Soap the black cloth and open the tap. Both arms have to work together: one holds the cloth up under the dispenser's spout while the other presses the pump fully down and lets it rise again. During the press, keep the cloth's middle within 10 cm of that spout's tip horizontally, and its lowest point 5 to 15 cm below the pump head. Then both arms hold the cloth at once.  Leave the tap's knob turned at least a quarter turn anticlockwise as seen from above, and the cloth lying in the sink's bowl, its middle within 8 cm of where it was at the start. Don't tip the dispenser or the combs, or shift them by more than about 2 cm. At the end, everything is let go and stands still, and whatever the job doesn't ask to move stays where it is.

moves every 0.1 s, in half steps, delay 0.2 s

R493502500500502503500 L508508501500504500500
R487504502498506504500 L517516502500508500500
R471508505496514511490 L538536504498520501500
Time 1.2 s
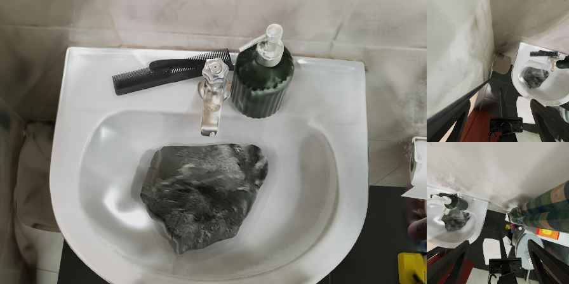C573 R576589302494590544598497519094 L424590271491590542598500522094

R458512507494520515490 L556546505501528502500
R460508507496518515494 L549532505505526504500
R458504511498522517489 L549528508508528504500
R454502512500526520489 L551532514511532504500
R445504514500528523494 L562544513508536504500
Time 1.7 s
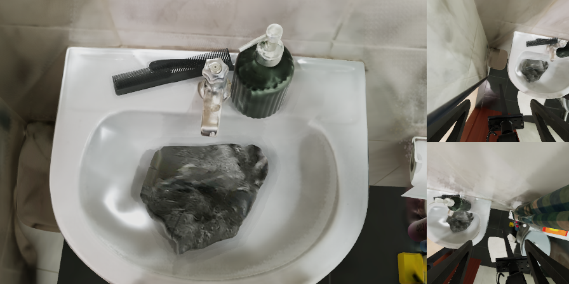C573 R571592303493591540599502512082 L432600270496593538599499511094

R440504517498530524489 L567546512507538502500
R442502519499532526489 L568544516510538503500
R440500517499532526494 L565544516511538502500
R438496517501532527489 L566544518510538500500
R438494517499532528490 L567544519510538500500
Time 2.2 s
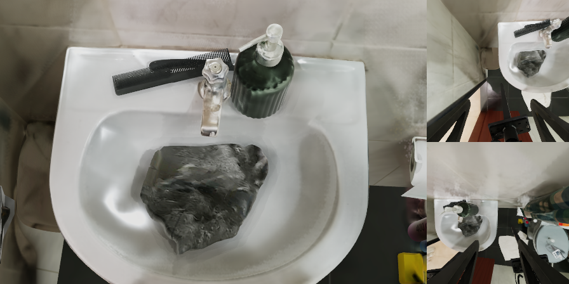C573 R561596304490592537599512495063 L445613270504593536599501487094

R439494519499530528495 L570542520509538498500
R436494518499530528489 L572546516509538498500
R435494517499530528489 L572548516508538497500
R435494517501530527494 L572550516508538497500
R435494517499532528489 L572552518506538495500
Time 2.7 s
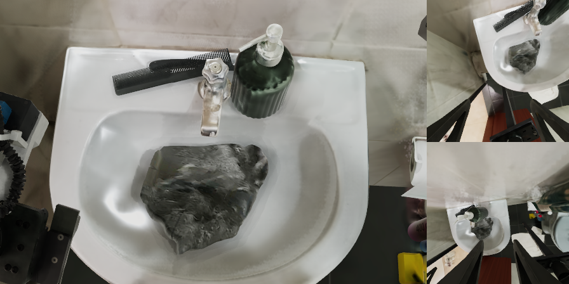C573 R552599306486592536595522479045 L456624271510594534595502468094

R435494517499532528489 L574556519506540495500
R436494518499530528494 L573558517504538495500
R435494517499530528489 L572560518504538495500
R435494517499530528490 L570562522505536494500
R433494518499530528495 L567566522505536494500
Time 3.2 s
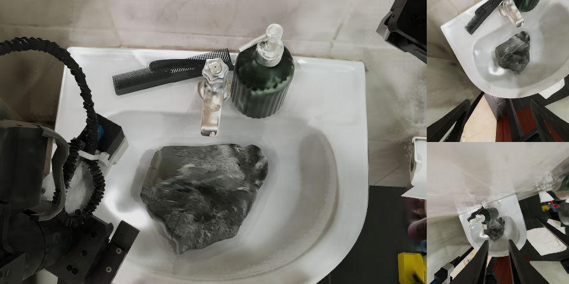C573 R542602307482591536587532462029 L468636272516594530585502447094

R436496518498530527493 L565570523505536494500
R440496520497530525493 L562570526505536494500
R443496521495530524500 L561570527505534494500
R455492517497522520500 L549548521504528492500
R462494516498522517500 L544542519506526491500
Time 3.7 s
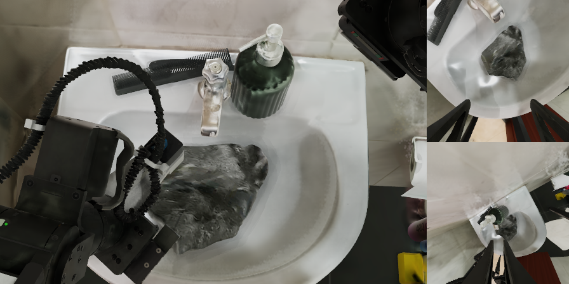C573 R533605310478590537575540447016 L478651274521595524573501432094

R466496515496522515500 L542536516506524491500
R465496517496522515500 L541540511502522493500
R466498515497518512500 L539540505501522494500
R471496512497516510500 L534530505501518494500
R472496513497514510500 L530524503501516494500
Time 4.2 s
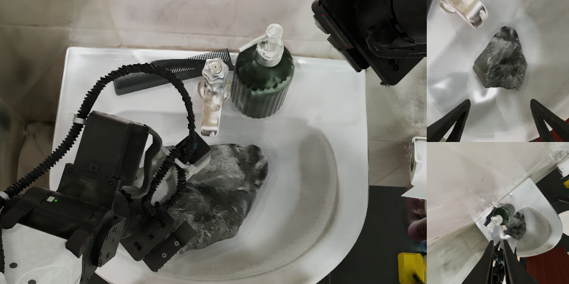C573 R528607312477590537564543436015 L483660278524595522565501424094

R474496512497514510500 L527520502500514493500
R477500513494516509500 L526518501500514493500
R477500513494516509500 L524518499500514493500
R480498510496512508500 L523512497500512493500
R483500508496512505500 L522508496500510493500
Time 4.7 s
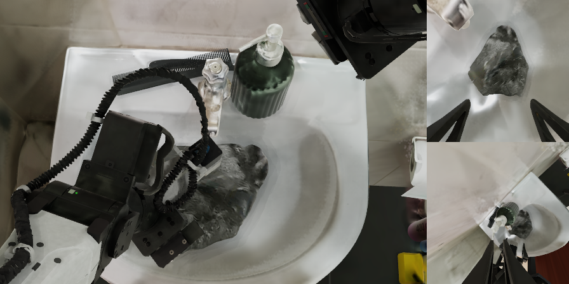C573 R524608315476590536555543429015 L485665279525594521561502420094

R483498508496510505500 L518504494498510494500
R485496506496508505500 L517504492498508494500
R490498503498506504500 L516506491496508495500
R493496500 L516506491496508495500
R494496499 L514504492496506495500
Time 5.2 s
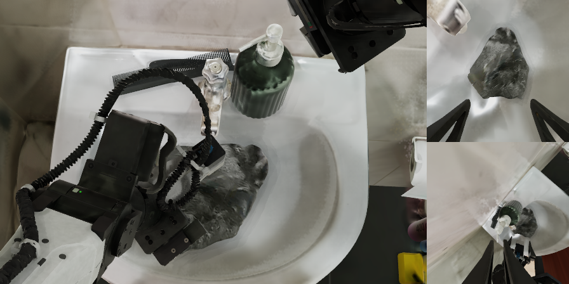C573 R523609316476590536551543425015 L486666280526594522559502420094

R494496499 L509502496
R494496499 L504500499
R494496499
R496496501
R496498498
